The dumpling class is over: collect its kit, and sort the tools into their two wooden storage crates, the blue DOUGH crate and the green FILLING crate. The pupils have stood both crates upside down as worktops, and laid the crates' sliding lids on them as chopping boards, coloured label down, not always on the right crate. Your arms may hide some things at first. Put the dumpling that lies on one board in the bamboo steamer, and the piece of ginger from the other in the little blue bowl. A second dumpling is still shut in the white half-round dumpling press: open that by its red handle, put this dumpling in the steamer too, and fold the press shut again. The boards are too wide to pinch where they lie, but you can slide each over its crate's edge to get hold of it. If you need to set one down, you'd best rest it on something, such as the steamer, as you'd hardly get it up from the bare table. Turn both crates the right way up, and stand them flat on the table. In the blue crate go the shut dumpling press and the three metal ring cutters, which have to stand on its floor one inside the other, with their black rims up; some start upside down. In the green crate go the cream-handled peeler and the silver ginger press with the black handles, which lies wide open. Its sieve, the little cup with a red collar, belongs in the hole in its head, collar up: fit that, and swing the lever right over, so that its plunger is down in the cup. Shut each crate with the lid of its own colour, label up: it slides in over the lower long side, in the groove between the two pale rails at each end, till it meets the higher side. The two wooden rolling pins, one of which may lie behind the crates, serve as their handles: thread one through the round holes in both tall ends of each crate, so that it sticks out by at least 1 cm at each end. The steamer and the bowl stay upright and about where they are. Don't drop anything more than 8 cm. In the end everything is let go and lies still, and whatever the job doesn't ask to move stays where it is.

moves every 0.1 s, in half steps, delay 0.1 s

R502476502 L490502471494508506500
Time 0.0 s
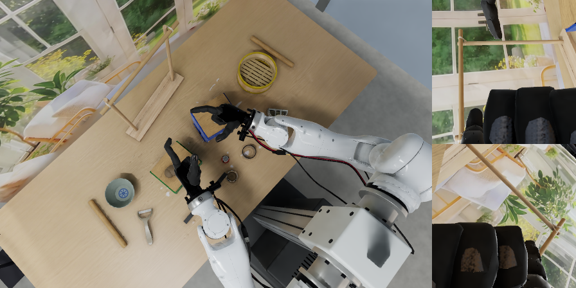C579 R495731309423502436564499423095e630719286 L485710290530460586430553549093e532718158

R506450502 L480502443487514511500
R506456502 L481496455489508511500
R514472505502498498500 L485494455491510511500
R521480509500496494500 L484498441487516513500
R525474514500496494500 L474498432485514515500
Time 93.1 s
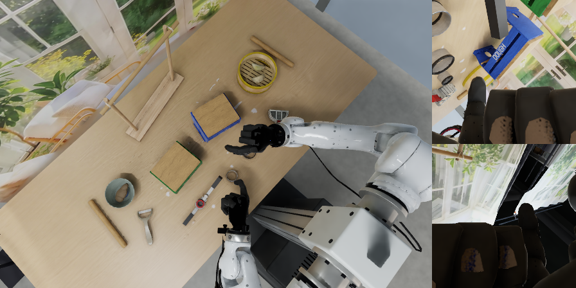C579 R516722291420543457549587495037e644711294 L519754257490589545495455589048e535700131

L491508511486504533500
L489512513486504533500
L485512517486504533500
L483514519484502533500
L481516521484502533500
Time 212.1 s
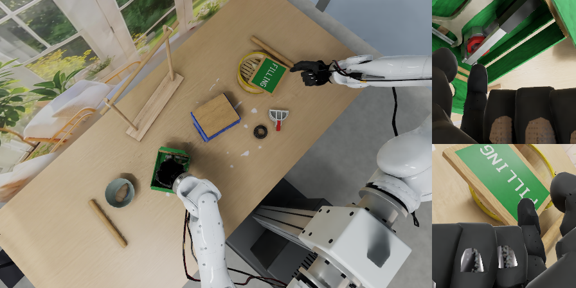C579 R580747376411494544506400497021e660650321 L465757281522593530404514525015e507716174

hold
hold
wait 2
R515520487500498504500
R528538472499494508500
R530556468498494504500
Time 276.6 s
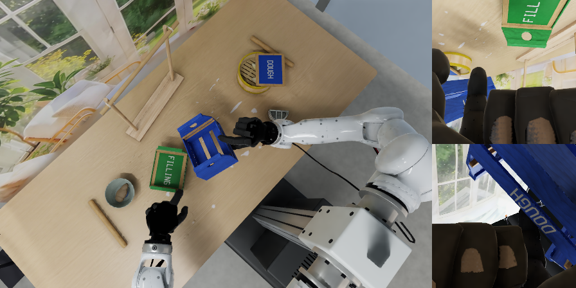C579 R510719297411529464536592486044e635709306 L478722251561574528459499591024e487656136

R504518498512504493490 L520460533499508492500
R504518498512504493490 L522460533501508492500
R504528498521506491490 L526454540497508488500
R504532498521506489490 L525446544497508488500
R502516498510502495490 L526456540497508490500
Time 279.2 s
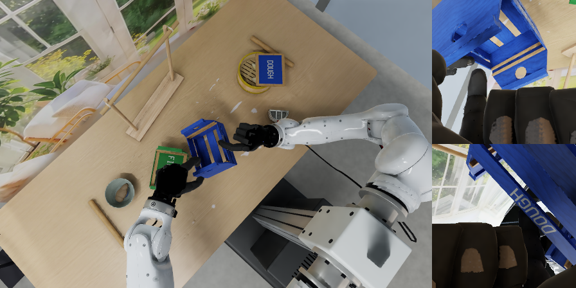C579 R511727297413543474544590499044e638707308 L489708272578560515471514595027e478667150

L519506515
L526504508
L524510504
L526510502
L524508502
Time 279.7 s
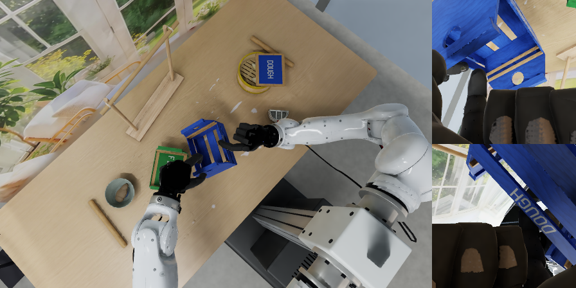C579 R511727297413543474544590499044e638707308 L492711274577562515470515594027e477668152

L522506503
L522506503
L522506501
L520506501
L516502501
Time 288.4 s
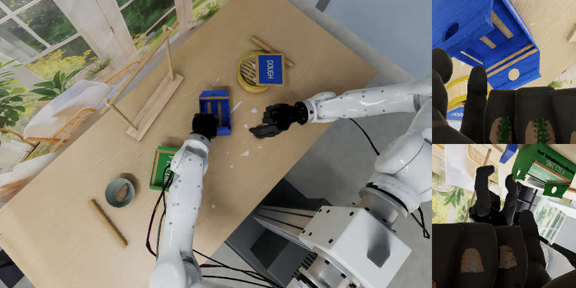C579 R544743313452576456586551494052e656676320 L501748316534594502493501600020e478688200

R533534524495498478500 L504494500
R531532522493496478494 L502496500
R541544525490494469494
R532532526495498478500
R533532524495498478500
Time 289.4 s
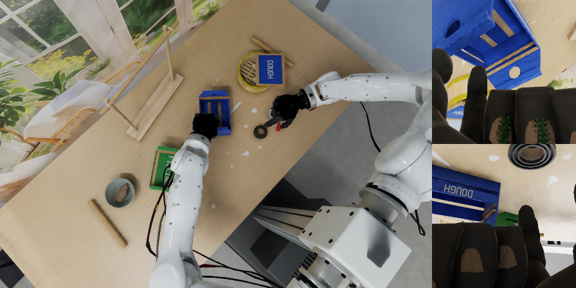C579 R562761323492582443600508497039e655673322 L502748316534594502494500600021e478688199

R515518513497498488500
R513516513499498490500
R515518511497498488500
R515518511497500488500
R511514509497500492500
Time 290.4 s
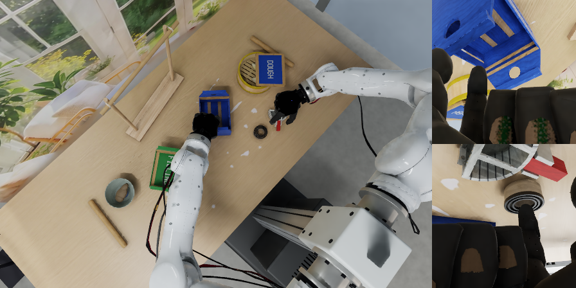C579 R569768327508579439600491500039e653676322 L502748316534594502494500600021e478688199

R504506504
hold
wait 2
R500514496
R500524494500498498500
R500522494
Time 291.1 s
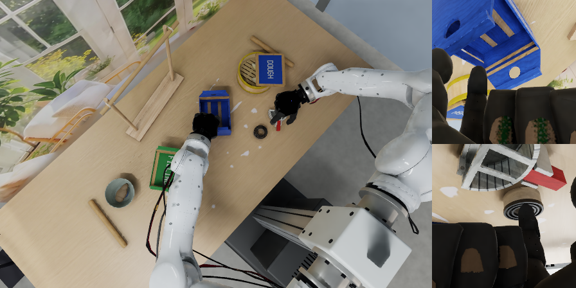C579 R569771327509579439599489501039e652678322 L502748316534594502494500600021e478688199

R500516498
R500516498
R500516498
R500514498
R500514498
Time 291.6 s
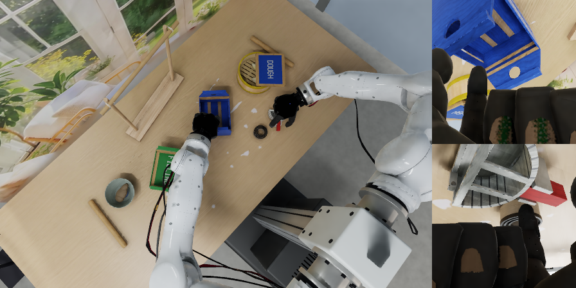C579 R569774326509579439599489501039e651681321 L502748316534594502494500600021e478688199

R500516498
R500510500500500500462
R500504502500500500462
R500500502500500500484
R500500500500500500484
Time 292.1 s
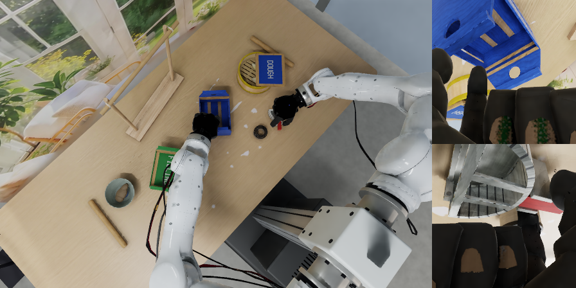C579 R569776326509579439599489501019e651682321 L502748316534594502494500600021e477688198

R500500500500500500484
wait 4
R496476500 L483494477502496498500
R492454501500502502490 L467488454504492496500
R480456503502504506490 L458486443506488494500
R472470502504506506490 L465484444506490494500
R470476500502506504490 L467486444506492494500
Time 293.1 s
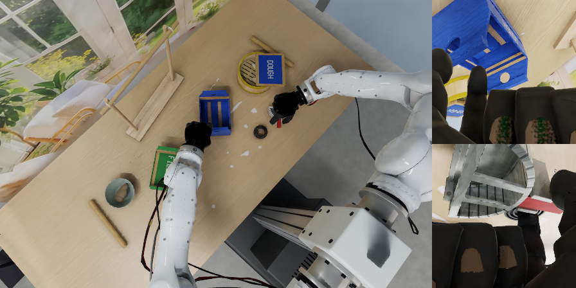C579 R566769327505579439600492498019e652679322 L494745306536593508487497599021e476686187

R460478503503510508490 L465486444506492494500
R447480507505512510490 L464486442506490494500
R442482504503512510490 L461484443506490494500
R434480504503514512490 L463486444506490494500
R430476506505518514490 L462486441506490496500
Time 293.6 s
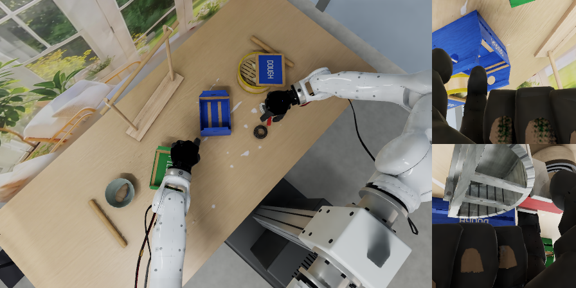C579 R551764329491581443599501485019e651681321 L483741289540590517477492597021e475681168

R428474505505518514490 L462486441506490496500
R434476502503518510490 L462486441506490494500
R438476502504520506490 L462486441506490494500
R438476500504520506490 L462488441506490494500
R440476498504522504490 L462486441506490494500
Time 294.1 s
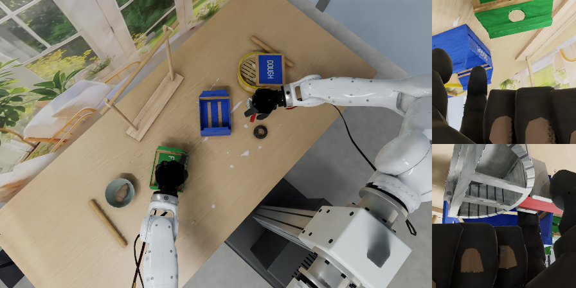C579 R537760330476582449595507469019e649685320 L473737276542587525469488594021e477675156

R446476497504522502490 L462488441506490494500
R448474495504522502490 L462488441506490496500
R450476495502522502490 L462488441504490496500
R452478493502522502490 L462488441504490494500
R454478495502522500490 L460486441506490494500
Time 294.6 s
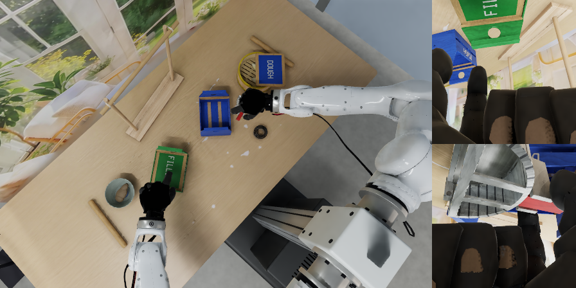C579 R525756330466584458586509449019e645691318 L463733261543584534460484590021e481667145

R456482495500526500490 L456490439506490494500
R456484499498530500490 L450492437504488496500
R468490496498520500490 L463498456502492498500
R470492496496520502490 L481504479
R470498502494530500490 L492506494
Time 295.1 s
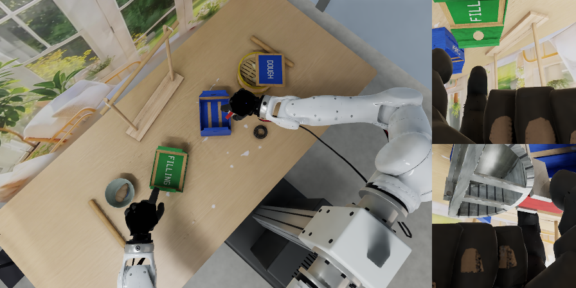C579 R516754331458584466572507431019e639699315 L456730251544581540454482587021e484662140

R466502500490532499490 L494506496
R468502502490532501490 L494506496
R473508508490534499490 L496504498
R476510506488534499490
R484504503492520501490
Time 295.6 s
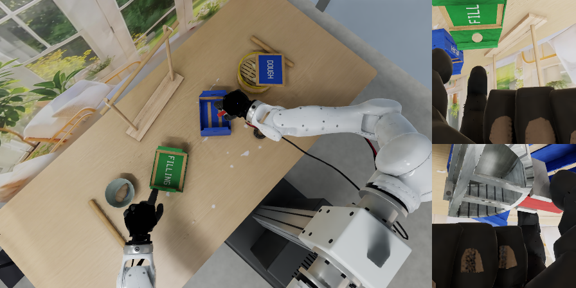C579 R509755332449582472547499412019e629708310 L455730250543581540454482587021e484662140

R486506503494516502490
R489510509492522499490
R486508505492522499490e470528466
R488506507494520500490e472530462
R490510505490520501490
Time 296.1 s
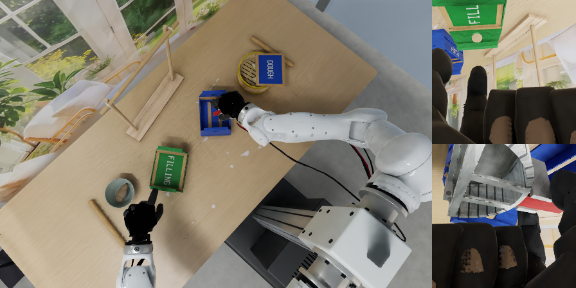C579 R505757333445580476532494405019e622713305 L455731250543581540454482587021e484662140

R492510507492520501490
R494508508494516500490
R496502506496508500490e485514477
R500498504e495510480
hold
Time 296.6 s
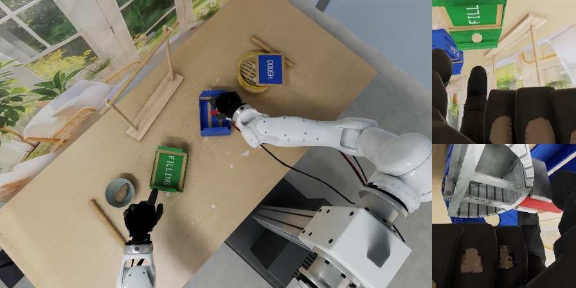C579 R504758334442579478522489403019e617717300 L455731250543581540454482587021e484662140

hold
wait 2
R483500513502502502490
R466500526504504506490
R468506524502504506490
R481514519e474514470
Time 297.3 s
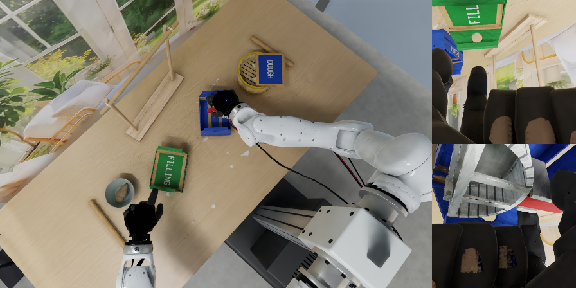C579 R499758337439577481520491402019e613718297 L455731250543581540454482587021e484662140

R491526509e482516463
R500536504
R504544502
R502542500
R502540498
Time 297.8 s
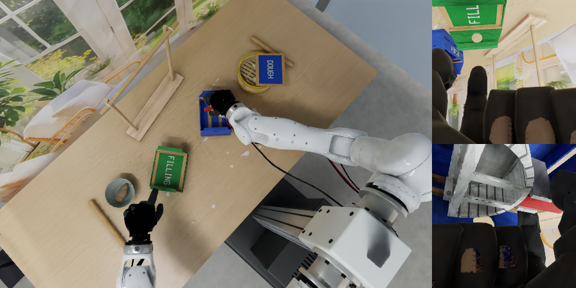C579 R498765339439577481520492402019e610720292 L455731250543581540454482587021e484662140

R504534498e494508476
R504528498e494508476
R504520498
R502516500
R500516500
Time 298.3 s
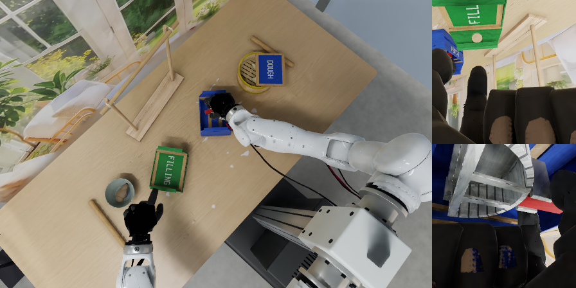C579 R498771339439577481520491402019e608721288 L455731250543581540454482587021e484662140

R500518498
R502518498
R500518498
R502514498
R502508498
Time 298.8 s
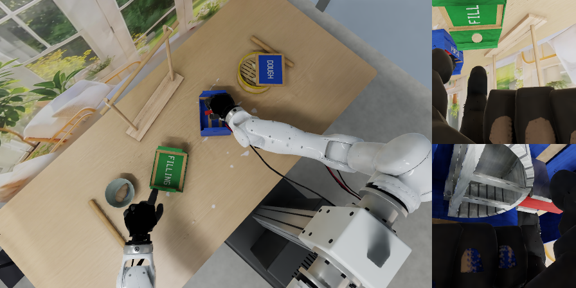C579 R498774339439577481520491402019e608721287 L455731250543581540454482587021e484662140

hold
hold
hold
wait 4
R500500500502500500514
R500500500502500500511
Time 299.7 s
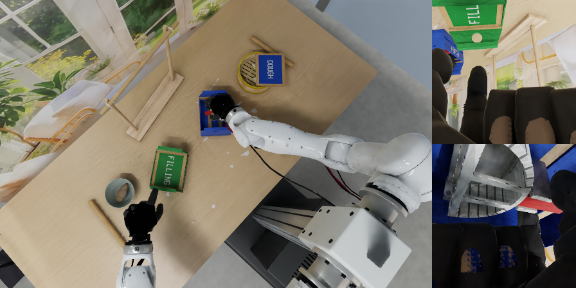C579 R498775339439577481520491402019e608721287 L455731250543581540454482587021e484662140

R500500500500500500507
hold
hold
hold
R500470500
R500440500
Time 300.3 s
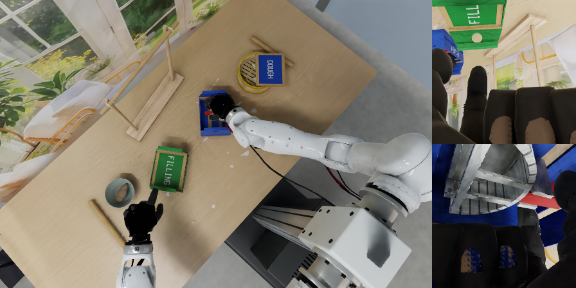C579 R499774338440577480519490402024e609721288 L455731250543581540454482587021e484662140

R498426500
R500432498504496504500
R516454493506492504500
R533472488506490506500e549502489
R552490477506486506500e572502478
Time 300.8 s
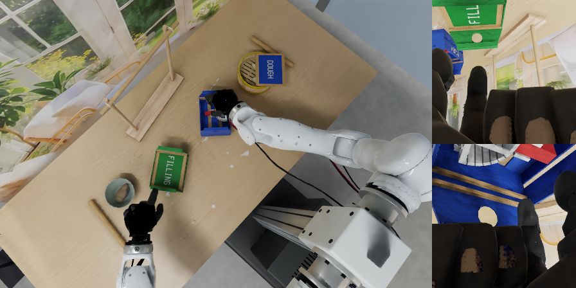C579 R501760337438576480524494403024e616720290 L455731250543581540454482587021e484662140

R566494476507484508500
R555500481506486506500
R553500479506488504495
R560498474508486504495
R570502468506484502500
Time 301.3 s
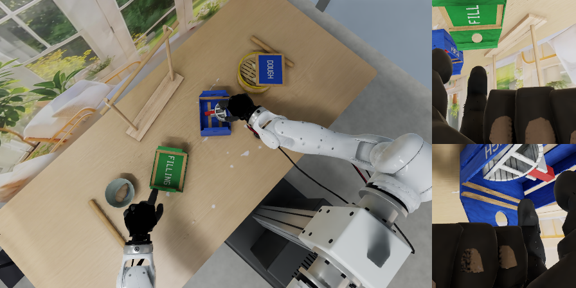C579 R516760331437574476537502407022e634718287 L455731250543581540454482587021e484662140

R547502481504488500500
R545502481504490500500
R554502473504488502500
R566508466504486500500
R543504479502490498500
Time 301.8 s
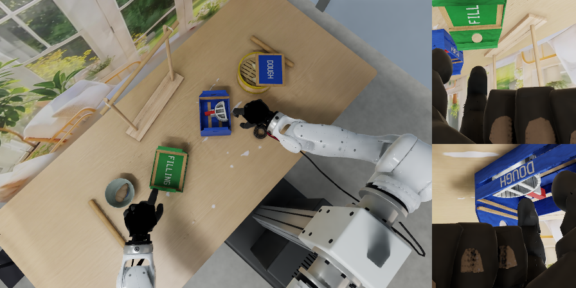C579 R530761324439574472548506412022e650711285 L455731250543581540454482587021e484662140

R543506479502490500500
R554508473504486502500
R568520468504484500500
R545512481502490500500
R545516483500490500500
